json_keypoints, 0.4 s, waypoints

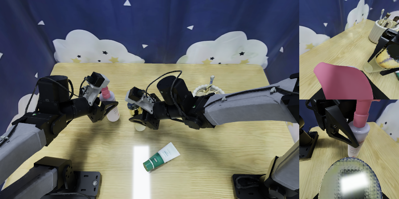R 211 108 99, 14 85 -51, 99 -17 -1, 42. L 251 189 127, 58 -64 -50, -74 -67 1, 48. Camera -70 41 636, 53 2 -85, 2 -100 -1
{"right": {"points": [193.2, 6.2, 160.4, 180.1, 113.2, 99.2, 241.2, 102.6, 98.8]}, "left": {"points": [181.2, 266.3, 187.0, 225.4, 166.0, 127.5, 275.8, 211.9, 126.6]}}

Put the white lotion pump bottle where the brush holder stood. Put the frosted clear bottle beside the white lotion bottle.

{"right": {"points": [196.4, 8.8, 148.4, 202.5, 116.6, 92.4, 240.8, 107.1, 92.3]}, "left": {"points": [176.5, 268.2, 166.3, 228.7, 174.4, 109.0, 259.4, 200.5, 108.5]}}
